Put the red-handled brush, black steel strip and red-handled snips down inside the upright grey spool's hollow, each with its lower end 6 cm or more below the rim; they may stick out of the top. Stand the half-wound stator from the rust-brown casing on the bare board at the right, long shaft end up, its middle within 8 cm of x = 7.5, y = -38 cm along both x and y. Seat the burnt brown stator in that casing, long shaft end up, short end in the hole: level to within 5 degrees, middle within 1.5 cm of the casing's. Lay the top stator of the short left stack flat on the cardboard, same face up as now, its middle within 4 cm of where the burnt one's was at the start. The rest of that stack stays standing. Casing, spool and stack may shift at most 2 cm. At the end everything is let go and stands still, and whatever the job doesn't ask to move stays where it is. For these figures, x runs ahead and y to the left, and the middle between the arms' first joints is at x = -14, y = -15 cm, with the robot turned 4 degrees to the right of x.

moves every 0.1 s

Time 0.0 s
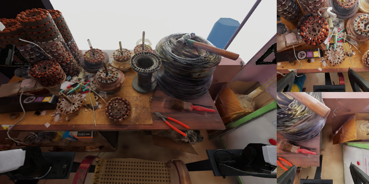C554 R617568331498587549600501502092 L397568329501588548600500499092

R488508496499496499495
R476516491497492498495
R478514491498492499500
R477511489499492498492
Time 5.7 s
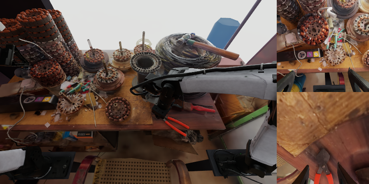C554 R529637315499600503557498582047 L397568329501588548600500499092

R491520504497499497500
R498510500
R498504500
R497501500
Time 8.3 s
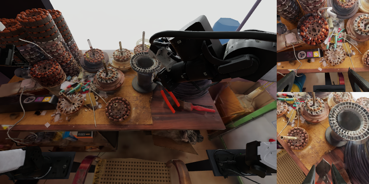C554 R518580326453571553570493571026 L397568329501588548600500499092

R496431540521510519490
R497435549520510518490
R498441559519510517490
R499459559515509512490
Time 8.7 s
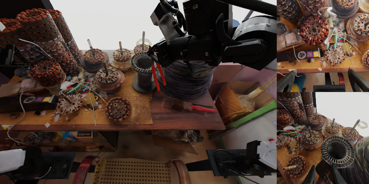C554 R513562338444548567575497566026 L397568329501588548600500499092

R499477552511507508490
R498481547509505506490
R500481534507503505490
R499476533508503507490
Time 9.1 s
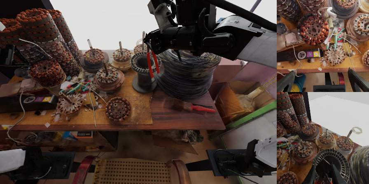C554 R511559354445539574579496561026 L397568329501588548600500499092

R498474534509503508490
R498474536509503508490
R501480532507503506490
R503483523505502505490
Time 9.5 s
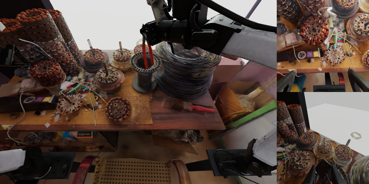C554 R508556363444530577581497559026 L397568329501588548600500499092

R503481519505502505490
R504479518506502505490
R504479518506502505490
R505482517505502504490
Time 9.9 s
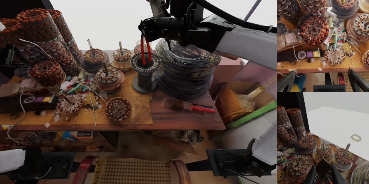C554 R506554368444526578581498559026 L397568329501588548600500499092

R505483515504502504490
R505482514505502504490
R506481514505502504490
R506482514505503504490
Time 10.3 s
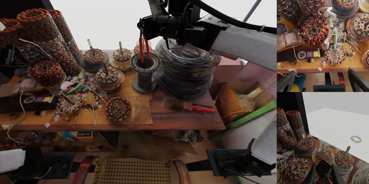C554 R505554371444524579581498558026 L397568329501588548600500499092

R507483512504503504490
R508484510503502503490
R509484508503502503490
R509484507503502503490
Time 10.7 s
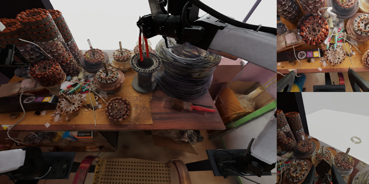C554 R505553372444523579581499558026 L397568329501588548600500499092

R509486506503502503490
R509486506503502503490
R509486506503502503490
R509487506502502502490
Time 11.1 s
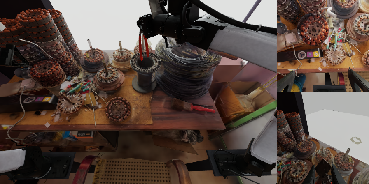C554 R505553372444522579581499558026 L397568329501588548600500499092

R509487506503502502490
R509487506503502502490
R509487506502502502490
R509487506502502502490
R509487506503502502490
R509487506502502502490
R509488506502502502490
R509487506502502502490
R510502507501502501490
R511517509499502500490
R511533510497502499490
R512542508495502497490
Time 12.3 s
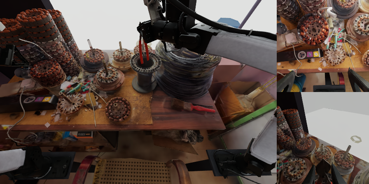C554 R505558374444524579581499558026 L397568329501588548600500499092

R511530506497502498490
R510529506497502499490
R509531506497502499490
R509531506496502499490
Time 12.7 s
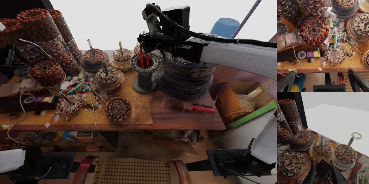C554 R505571374445529578581498558026 L397568329501588548600500499092

R508534507496502498490
R508532507496502499490
R508532507496503499490
R509523507497503499490
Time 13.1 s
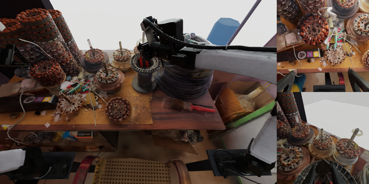C554 R505581374445534577581497559026 L397568329501588548600500499092

R509518507497503500490
R509515507498503500490
R509515507498503501490
R509516507498503500490
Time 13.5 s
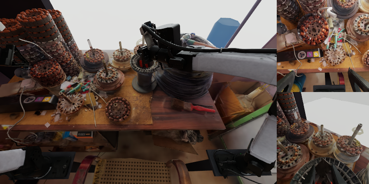C554 R505585374446535576581497559026 L397568329501588548600500499092

R509512506498503500490
R509510506498503501490
R509509506498503501490
R509511507498503501490
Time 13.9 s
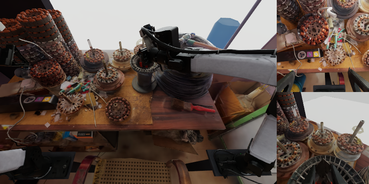C554 R505588374446537576581497559026 L397568329501588548600500499092

R509513507498503501490
R509512506498503501490
R510508506498503501490
R509504506499503501490
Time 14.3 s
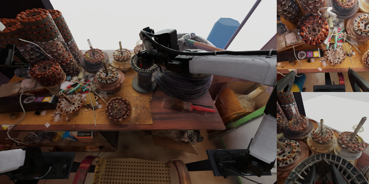C554 R505591375447538575581497559026 L397568329501588548600500499092

R509502506499503502490
R509502506499503501490
R509502506499503501490
R509502506
R509502506
R509502506
R508502505
R506502503
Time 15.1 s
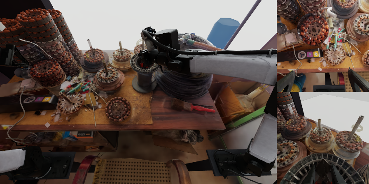C554 R506591376448538576582498557026 L397568329501588548600500499092

R503501501
hold
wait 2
R501499500501500500518
R501499500501500500518
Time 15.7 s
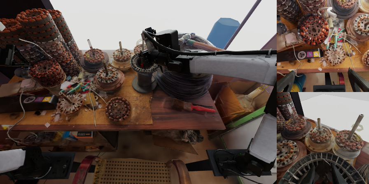C554 R507591376448538576582499557035 L397568329501588548600500499092

R501498500501500500516
hold
hold
hold
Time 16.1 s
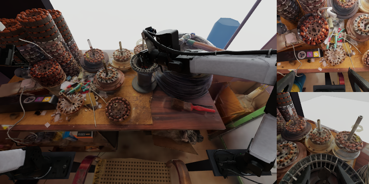C554 R507591376448537577582499557043 L397568329501588548600500499092

R509497487
R517493475
R516486476
R517475473502499501500
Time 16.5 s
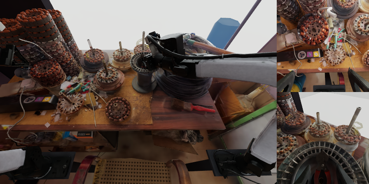C554 R512594371449540576582498557043 L397568329501588548600500499092

R518475469
R518478467501498500500
R520483466499497497500
R523489464497495494500
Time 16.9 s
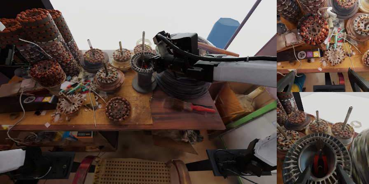C554 R520590362449543575582498557043 L397568329501588548600500499092

R522493463497493493500
R522496464496490490505
R523500465494488487505
R518499474496489490500
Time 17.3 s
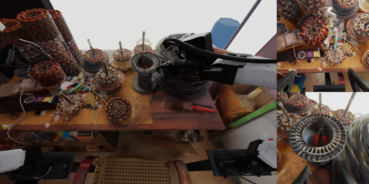C554 R529592351451556567577493563047 L397568329501588548600500499092

R518499476496489490500
R522504472494487487500
R517501477496489490500
R517498477497488490506
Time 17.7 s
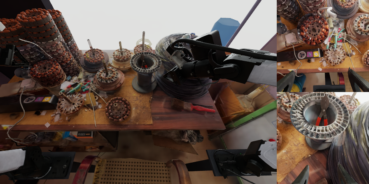C554 R536595345454567558571489569047 L397568329501588548600500499092

R521502472495487488506
R517500478497489491500
R517497478497488491500
R521502473494487488500
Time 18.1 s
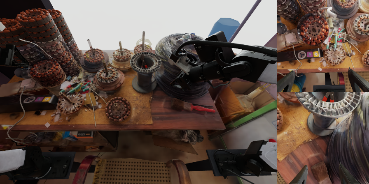C554 R545599336460579546562486578053 L397568329501588548600500499092

R516500479496489490500
R516496482498488491506
R520498478496487490506
R516495483498489492500
